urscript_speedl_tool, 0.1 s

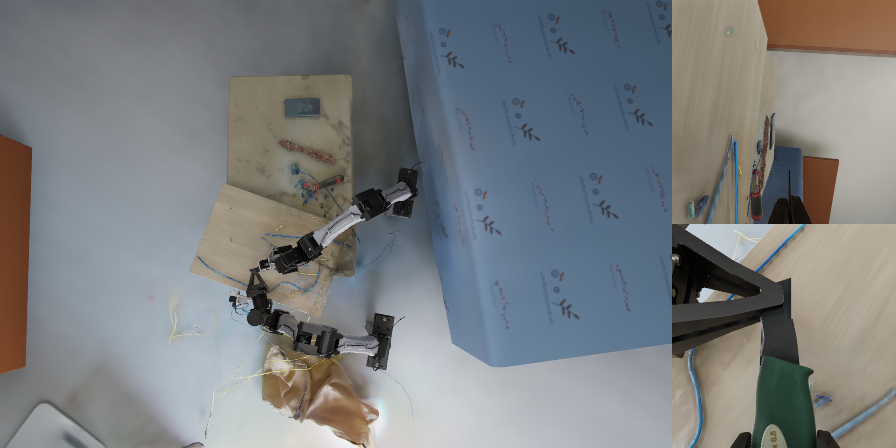R -230 1400 48, -65 74 -16, -26 -3 96, 36. L -314 1410 10, -26 9 96, -7 -99 7, 3. Camera 1496, 0 99 14, 100 0 0

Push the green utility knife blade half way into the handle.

speedl(in_tool([0.000, 0.000, 0.000, 0.00, 0.00, 0.00]), a=5) # right
rq_move(255) # right
speedl(in_tool([0.023, -0.015, -0.010, 0.02, 0.09, -0.03]), a=5) # left
rq_move(255) # left
